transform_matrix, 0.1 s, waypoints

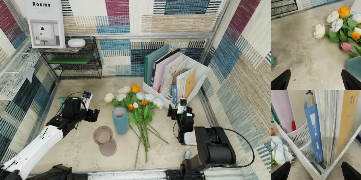R 376 -323 116, 97 -6 -23, -5 -100 2, 92. L 333 202 177, 71 -21 -67, -33 -94 -6, 92. Camera -109 -34 886, 63 -3 -78, -4 -100 0
right matrix: 0.233 -0.055 0.971 0.376 0.009 -0.998 -0.058 -0.323 0.972 0.023 -0.232 0.116; gripper: 0.092
left matrix: 0.616 -0.331 0.715 0.333 -0.262 -0.942 -0.211 0.202 0.743 -0.057 -0.667 0.177; gripper: 0.092

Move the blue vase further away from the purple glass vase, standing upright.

left matrix: 0.648 -0.520 0.557 0.286 -0.425 -0.853 -0.302 0.143 0.632 -0.041 -0.774 0.221
